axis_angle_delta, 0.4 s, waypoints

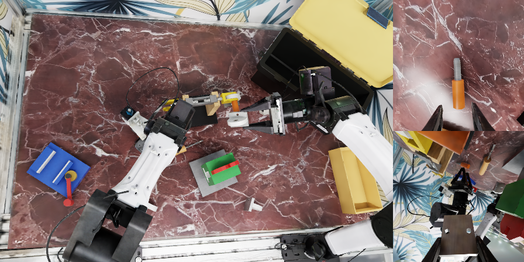R 349 -61 193, -6 93 -37, -87 -23 -44, 40. L 327 190 43, 22 25 -94, 73 -69 -1, 35. Camera 153 197 857, 23 -18 -96, -4 -98 17

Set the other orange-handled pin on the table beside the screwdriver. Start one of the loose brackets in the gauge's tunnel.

right gripper: 0.0
left position: -0.2 -2.9 7.6; rotation: -0.43 -0.18 -0.88 32.6; gripper: 3.5
